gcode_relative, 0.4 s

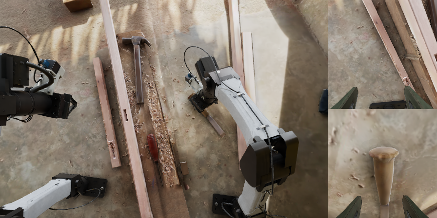R 381 -132 61, 0 4 -100, 69 -73 -3, 61. L 271 322 253, 32 -3 -95, -9 -100 0, 69. Camera 148 -13 771, 26 5 -96, 12 -99 -1

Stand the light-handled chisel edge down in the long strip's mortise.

T1 G91 G1 X1.8 Y-1.1 Z-17.7 A-0.6 B1.0 C-0.3 S61.8
T2 G91 G1 X0.0 Y0.0 Z0.0 A0.0 B0.0 C0.0 S70.3
